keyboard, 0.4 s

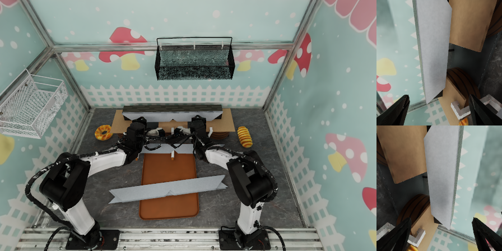R 50 741 604, -1 38 93, 0 -93 38, 86. L -226 748 595, -4 39 92, 1 92 -39, 86. Camera 894, 0 78 63, 100 0 0

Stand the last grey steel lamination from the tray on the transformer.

R> a4 f3 s17 k15 L> d1 f3 s18 k15 q1
